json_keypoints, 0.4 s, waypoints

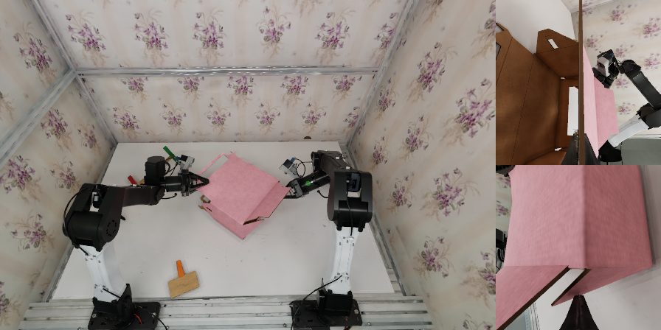R 374 -198 95, -10 82 -56, 55 -42 -72, 0. L 410 86 137, 20 -96 -20, -17 -23 96, 3. Camera -141 -57 885, 65 -1 -76, -1 -100 1
{"right": {"points": [385.9, -296.6, 161.9, 368.6, -193.5, 102.2, 379.5, -201.9, 87.7]}, "left": {"points": [385.2, 201.5, 160.3, 407.8, 83.7, 147.7, 411.8, 89.0, 125.9]}}

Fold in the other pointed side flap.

{"right": {"points": [393.4, -278.5, 149.1, 375.1, -168.1, 104.7, 385.9, -174.3, 89.1]}, "left": {"points": [381.3, 203.0, 143.2, 406.1, 86.8, 123.6, 408.1, 92.2, 104.4]}}
